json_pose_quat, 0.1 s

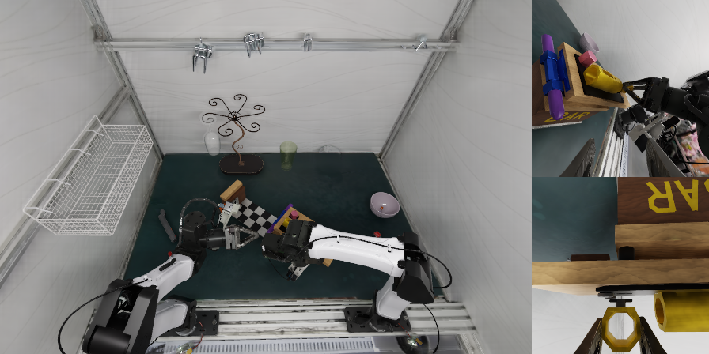R 192 -107 184, 57 -44 -70, 63 78 1, 32. L 211 89 193, 12 -99 -6, -54 -12 83, 45. Camera -135 66 887, 64 -2 -76, -2 -100 1
{"right": {"position": [0.192, -0.107, 0.184], "rotation": [0.370, 0.308, 0.868, -0.124], "gripper": 0.032}, "left": {"position": [0.211, 0.089, 0.193], "rotation": [0.644, 0.708, -0.166, 0.239], "gripper": 0.045}}

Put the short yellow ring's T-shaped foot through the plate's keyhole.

{"right": {"position": [0.192, -0.108, 0.180], "rotation": [0.372, 0.304, 0.868, -0.125], "gripper": 0.000}, "left": {"rotation": [0.644, 0.708, -0.165, 0.239]}}
